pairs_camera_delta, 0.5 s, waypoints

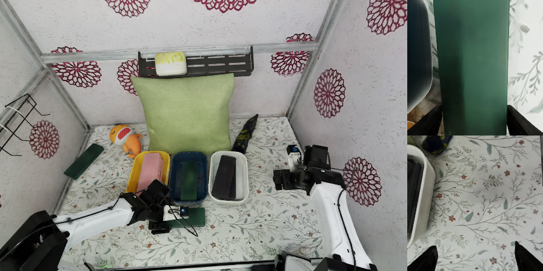R 308 159 742, -1 19 98, 100 -6 3, 85. L -136 325 789, 32 49 81, 1 85 -52, 71. Camera 832, -3 -65 -76

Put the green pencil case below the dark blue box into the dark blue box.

R: position x=+0 y=+0 z=+0 rotation rx=-0.1 ry=+0.0 rz=+0.0 grip=+1 | L: position x=-17 y=-35 z=-72 rotation rx=-3.1 ry=-2.7 rz=+1.3 grip=-41
